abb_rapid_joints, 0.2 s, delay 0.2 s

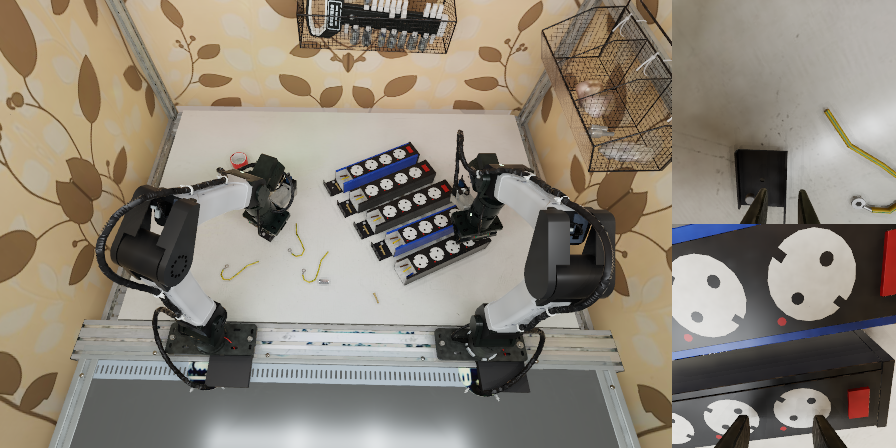R joints 1 89 55 -57 0 -12, 250 -298 63, -2 0 -100, 24 -97 -1, 40. L joints -21 93 53 -37 2 10, 290 190 39, 18 -10 -98, -51 -86 -1, 20. Camera -184 17 884, 50 1 -87, 2 -100 0
T_ROB_R: MoveAbsJ [1.5,88.9,55.4,-57.0,0.0,-12.4], vmax, fine, tool0;
T_ROB_R: g_MoveTo 39.9;
T_ROB_L: MoveAbsJ [-21.0,93.4,52.5,-36.7,1.8,9.8], vmax, fine, tool0;
T_ROB_L: g_MoveTo 20.5;

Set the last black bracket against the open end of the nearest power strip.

T_ROB_R: MoveAbsJ [1.4,90.4,54.2,-54.5,0.0,-12.4], vmax, fine, tool0;
T_ROB_R: g_MoveTo 39.6;
T_ROB_L: MoveAbsJ [-21.2,95.7,51.3,-35.2,1.5,9.7], vmax, fine, tool0;
T_ROB_L: g_MoveTo 21.1;
